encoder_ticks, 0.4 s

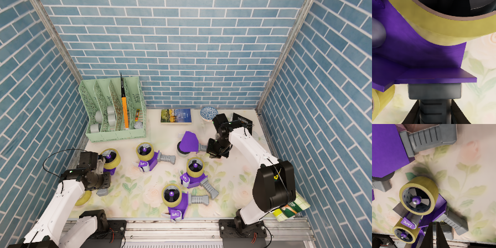R joints 16 91 75 -66 -13 32, 287 -184 139, 5 25 -97, -27 -93 -25, 5. L joints 5 53 34 -54 -1 -4, 181 324 78, 29 5 -96, 17 -99 0, 32. Camera -124 -48 880, 64 -1 -77, -1 -100 1
2229,3086,2902,1291,1905,2416,5,2108,2646,2434,1431,2038,1998,32

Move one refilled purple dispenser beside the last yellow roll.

2229,3086,2902,1291,1905,2416,4,2107,2651,2326,1549,2038,1997,0
